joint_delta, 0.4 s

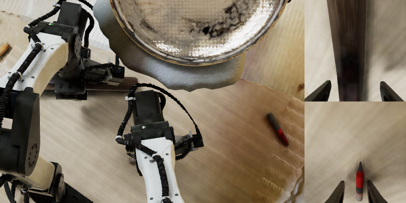R joints 43 94 51 -44 -2 87, 192 26 19, 0 6 -100, -70 -71 -4, 36. L joints 23 94 54 -52 2 81, 237 253 29, -2 -5 -100, -85 -53 5, 73. Camera 76 -63 1058, 21 14 -97, 56 -83 0

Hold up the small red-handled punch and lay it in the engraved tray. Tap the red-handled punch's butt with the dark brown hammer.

R498514493502489501464 L501510490534498500460
